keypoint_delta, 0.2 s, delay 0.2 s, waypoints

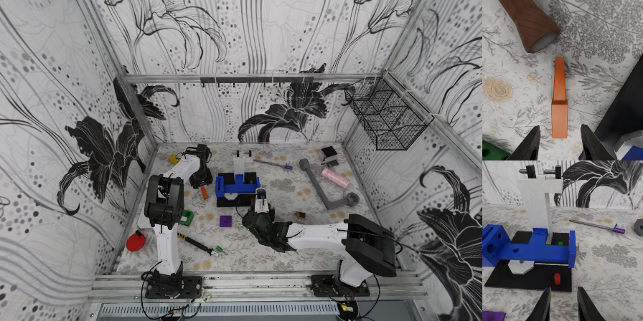R 66 753 410, -8 34 94, 100 1 8, 29. L -193 835 543, -5 99 12, 93 0 38, 40. Camera 895, 0 77 64, 100 1 0

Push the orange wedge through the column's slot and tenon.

R500502500503500499494500499 L498530500500500500500500500
